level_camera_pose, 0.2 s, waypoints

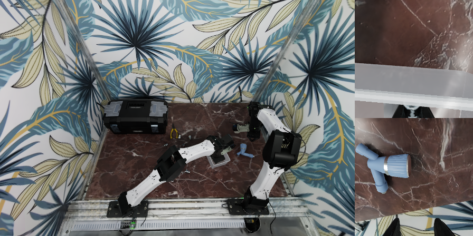R 464 784 454, 24 97 -9, 33 0 95, 38. L 251 875 365, 28 95 15, 35 4 -94, 16. Camera 896, 1 79 61, 100 -1 0
R616696363524597491533500595038 L563719341528595515535504406016

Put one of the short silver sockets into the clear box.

R616696363524597492533500595038 L565716342532593517536505407000
